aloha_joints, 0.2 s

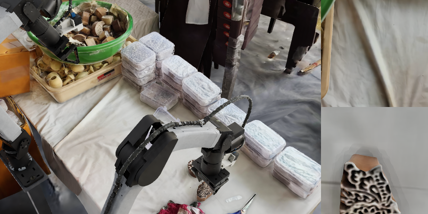R joints -7 118 89 -61 0 -2, 384 -276 43, 0 -1 -100, -8 -100 1, 59. L joints 14 78 98 -83 6 11, 281 281 302, 46 0 -89, 2 -100 1, 93. Camera -118 -596 917, 50 53 -68, 73 -68 0
[0.239, 1.358, 1.705, -1.445, 0.111, 0.190, 1.00, -0.113, 2.064, 1.554, -1.067, 0.003, -0.029, 0.63]

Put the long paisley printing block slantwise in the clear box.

[0.239, 1.358, 1.705, -1.445, 0.111, 0.190, 1.00, -0.114, 2.070, 1.519, -1.029, 0.003, -0.043, 0.62]
